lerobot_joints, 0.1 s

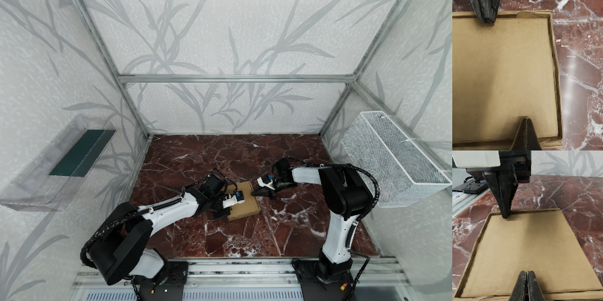R joints 14 117 62 -30 -70 -84, 295 -73 64, -20 92 -33, 98 20 -2, 0. L joints -38 88 45 -19 20 34, 227 44 60, 12 -55 -83, -98 -20 0, 0. Camera -49 60 798, 64 0 -77, -1 -100 0
{"right_j1.pos": 13.6, "right_j2.pos": 117.1, "right_j3.pos": 61.9, "right_j4.pos": -29.7, "right_j5.pos": -70.2, "right_j6.pos": -83.9, "right_grip.pos": 0, "left_j1.pos": -38.3, "left_j2.pos": 88.3, "left_j3.pos": 44.8, "left_j4.pos": -18.6, "left_j5.pos": 20.5, "left_j6.pos": 34.2, "left_grip.pos": 0}

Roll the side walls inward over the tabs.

{"right_j1.pos": 13.8, "right_j2.pos": 117.5, "right_j3.pos": 61.5, "right_j4.pos": -28.0, "right_j5.pos": -67.0, "right_j6.pos": -83.4, "right_grip.pos": 0, "left_j1.pos": -37.9, "left_j2.pos": 87.6, "left_j3.pos": 44.7, "left_j4.pos": -20.7, "left_j5.pos": 20.3, "left_j6.pos": 34.7, "left_grip.pos": 0}
